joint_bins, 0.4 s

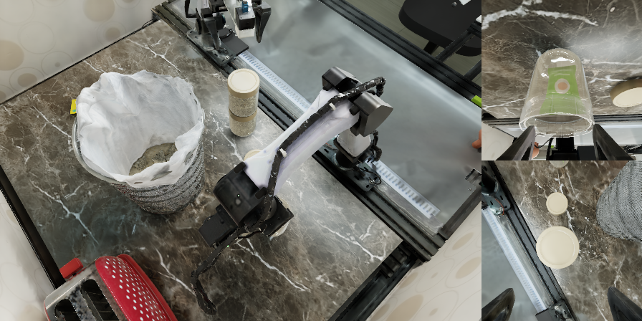R joints 69 89 108 -88 3 5, 121 -15 301, 17 32 -93, 89 -46 1, 93. L joints -4 113 91 -91 1 2, 281 284 114, -38 1 -93, -8 -100 2, 59. Camera 479 406 792, -30 -34 -89, -75 66 0

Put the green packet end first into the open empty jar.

128 128 128 128 128 128 255 128 127 128 128 128 128 157
